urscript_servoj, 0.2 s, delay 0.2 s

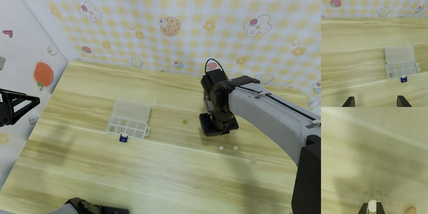R joints 22 109 71 -56 0 7, 295 -113 22, -7 -3 -100, 26 -97 1, 10. L joints 52 85 85 -81 43 57, 260 371 253, 62 -33 -72, -25 -94 22, 49. Camera 101 11 615, 41 10 -91, 11 -99 -6
servoj([0.3807, 1.9028, 1.2314, -0.9732, 0.0026, 0.1163]) # right
rq_move(226) # right
servoj([0.9012, 1.4773, 1.4881, -1.4132, 0.7577, 1.0008]) # left
rq_move(119) # left

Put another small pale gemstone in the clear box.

servoj([0.5708, 1.9218, 1.4423, -1.0804, -0.0026, 0.3147]) # right
rq_move(255) # right
rq_move(121) # left
